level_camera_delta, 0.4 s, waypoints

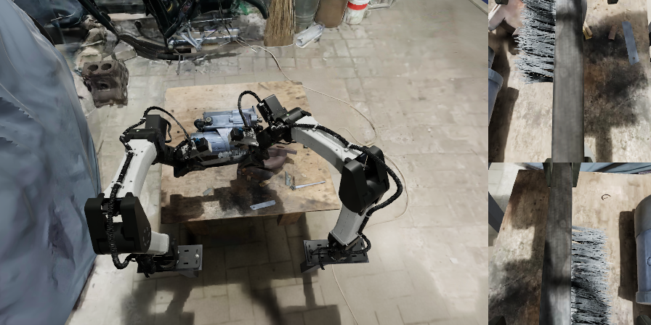R -5 728 431, -73 67 -15, -20 0 98, 81. L -131 737 398, 69 71 12, 18 -1 -98, 17. Camera 900, 1 87 49, 100 -1 0

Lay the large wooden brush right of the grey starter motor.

R494513500498502499458 L500500500500500500483
